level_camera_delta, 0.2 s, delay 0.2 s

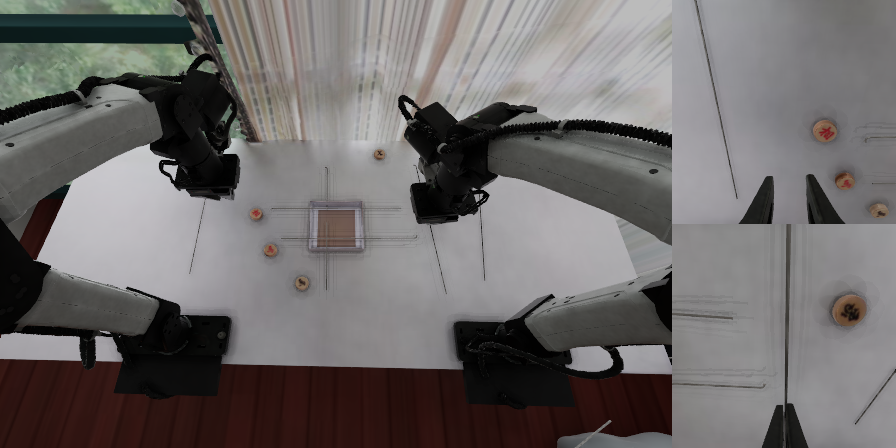R 177 545 251, 0 100 -1, 100 0 9, 2. L -227 527 299, 0 100 2, 100 0 2, 23. Camera 614, -1 91 41, 100 1 0

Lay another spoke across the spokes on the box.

R433492507502506501498 L461503499497504500501
